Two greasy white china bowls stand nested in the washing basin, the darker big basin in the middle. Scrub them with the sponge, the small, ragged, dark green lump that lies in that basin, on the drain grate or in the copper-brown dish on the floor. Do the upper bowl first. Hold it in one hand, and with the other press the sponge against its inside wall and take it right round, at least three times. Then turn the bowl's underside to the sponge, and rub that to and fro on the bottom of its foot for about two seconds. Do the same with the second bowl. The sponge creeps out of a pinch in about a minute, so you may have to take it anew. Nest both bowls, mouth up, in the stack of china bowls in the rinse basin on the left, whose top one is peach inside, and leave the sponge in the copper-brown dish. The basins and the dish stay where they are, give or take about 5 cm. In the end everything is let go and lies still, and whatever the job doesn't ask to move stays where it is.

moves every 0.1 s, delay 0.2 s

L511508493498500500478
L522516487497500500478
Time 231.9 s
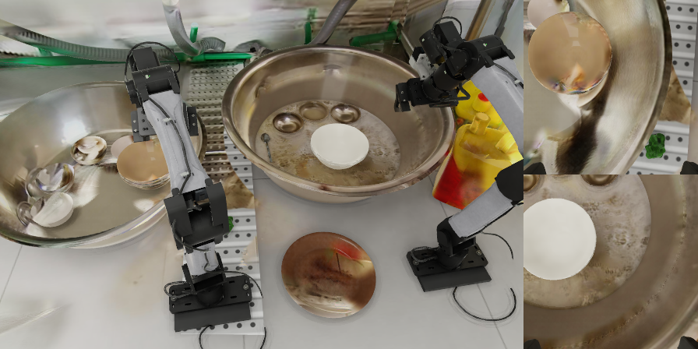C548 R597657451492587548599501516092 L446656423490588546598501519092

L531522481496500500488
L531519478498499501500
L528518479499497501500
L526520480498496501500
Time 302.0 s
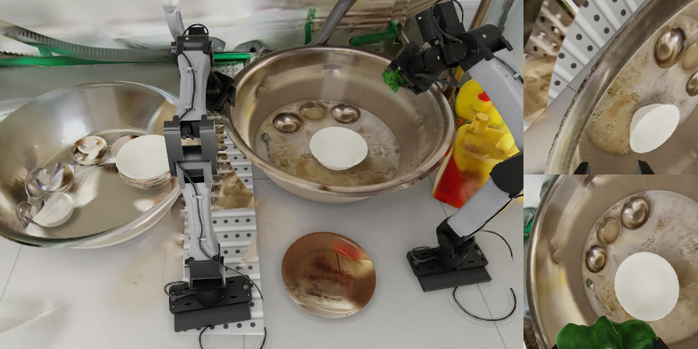C548 R583641461477572566574557463053 L480671461533589530552456574032

L522507501500494506500
L522509501502493507500
L527512500502493507500
L521504500504494506500
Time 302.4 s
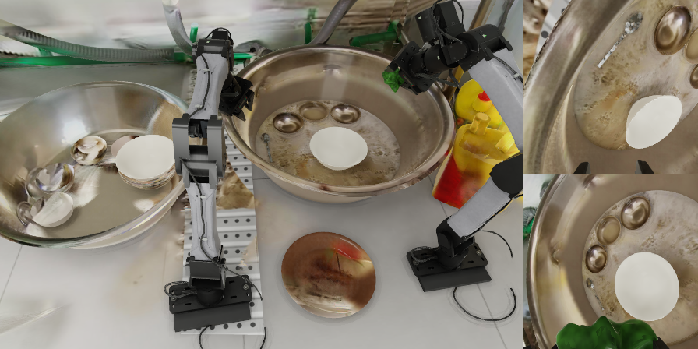C548 R583641461477572566574557463053 L492675461534590526552458575032

L520500501507493505500
L520501500508492505500
L525506499508493506500
L520502502507494505500
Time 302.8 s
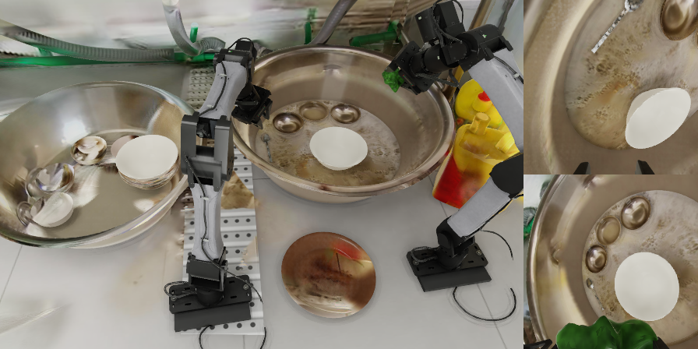C548 R583641461477572566574557463053 L503681460534591524553460575032

L519504503508493505500
L519507503509492505500
L523512501509492505500
L519505502509493504500
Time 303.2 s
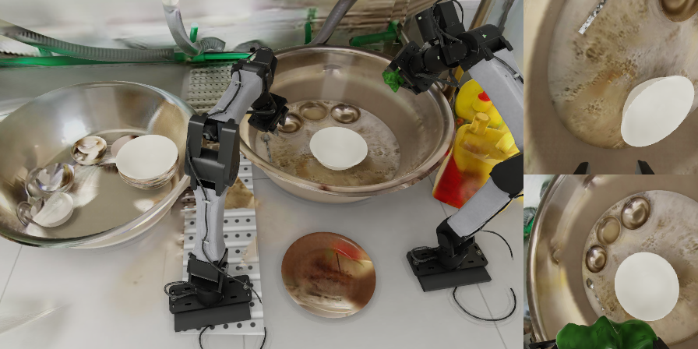C548 R583641461477572566574557463053 L514685458535590526553459574032

L519504505510492503500
L519505506511491503500
L523510504511492504500
L519505504510493503500
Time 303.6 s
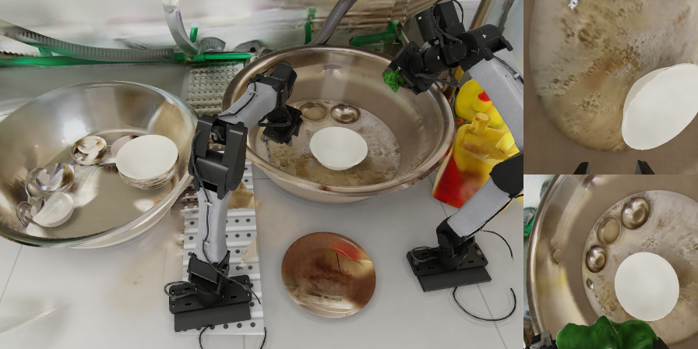C548 R583641461477572566574557463053 L524693455535590527553458573032

L518506507510492503500
L518510509510491503500
L520516507510491503500
L518517506508492504500
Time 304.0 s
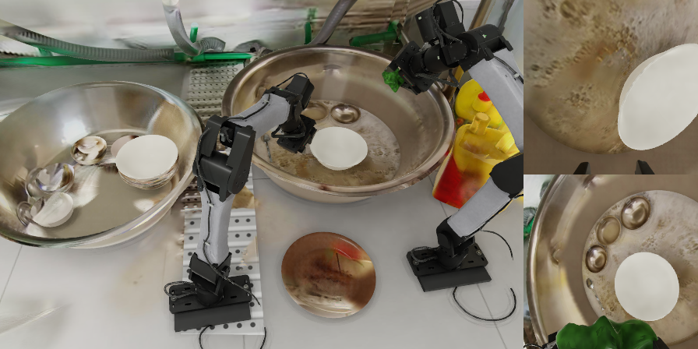C548 R583641461477572566574557463053 L533697453535588530553454572032

L514518508507492504500
L510518512507492504500
L507519510506492505500
L506518509505492505500
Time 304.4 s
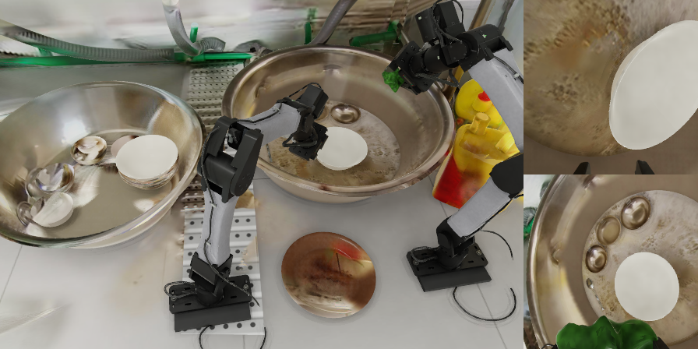C548 R583641461477572566574557463053 L542701452537586534552450570032

L504515509505492505500
L501513509505493505500
L499513508505493506500
L499514507505493506500
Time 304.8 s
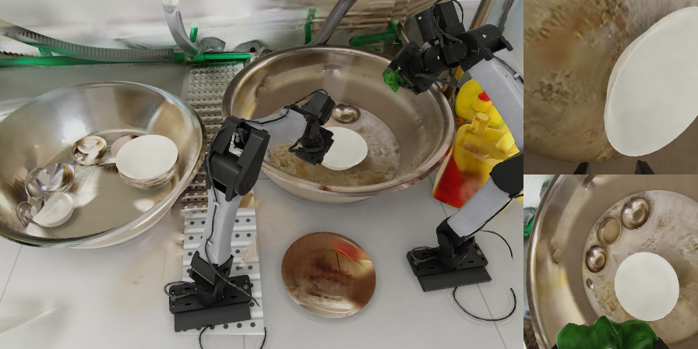C548 R583641461477572566574557463053 L546705452537586536551449570032

L499514506504493506500
L499514506504493506500
L496512507504493505500
L494510508504493505500
